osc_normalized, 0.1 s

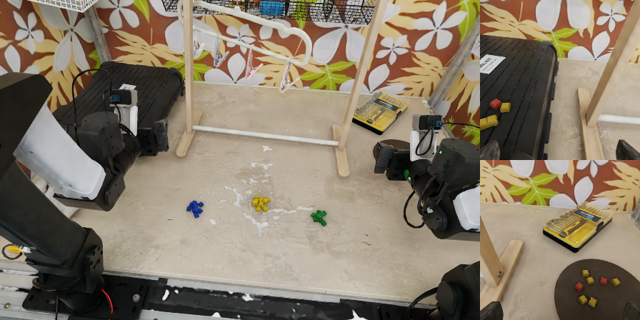R 356 -300 104, 98 0 -22, 1 -100 7, 91. L 350 294 119, 99 -3 -17, -2 -100 9, 91. Camera -162 38 539, 70 4 -71, 9 -100 3

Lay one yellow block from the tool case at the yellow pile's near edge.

[0.017, -0.021, -0.001, 0.005, 0.033, -0.012, -1.00, 0.010, 0.025, 0.004, 0.005, 0.033, 0.008, -1.00]
